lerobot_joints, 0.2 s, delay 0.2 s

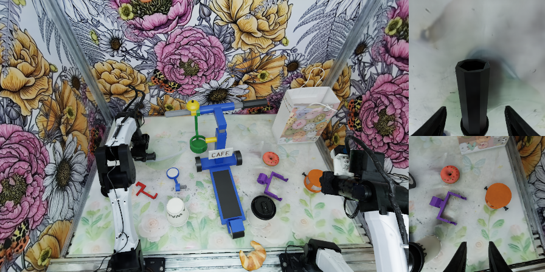R joints -12 48 64 -70 -1 -2, 203 -344 238, 57 -10 -81, -17 -98 -1, 26. L joints 5 137 121 -74 3 -86, 467 339 42, 1 -6 -100, 100 3 1, 70. Camera -109 72 860, 64 -2 -77, -3 -100 0
{"right_j1.pos": -12.1, "right_j2.pos": 48.4, "right_j3.pos": 64.1, "right_j4.pos": -70.4, "right_j5.pos": -1.1, "right_j6.pos": -1.6, "right_grip.pos": 28, "left_j1.pos": 5.4, "left_j2.pos": 137.1, "left_j3.pos": 121.4, "left_j4.pos": -73.7, "left_j5.pos": 3.3, "left_j6.pos": -86.4, "left_grip.pos": 75}

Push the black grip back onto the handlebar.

{"right_j1.pos": -12.1, "right_j2.pos": 48.4, "right_j3.pos": 64.1, "right_j4.pos": -70.4, "right_j5.pos": -1.1, "right_j6.pos": -1.6, "right_grip.pos": 28, "left_j1.pos": 5.4, "left_j2.pos": 138.2, "left_j3.pos": 118.4, "left_j4.pos": -70.6, "left_j5.pos": 3.7, "left_j6.pos": -86.5, "left_grip.pos": 74}
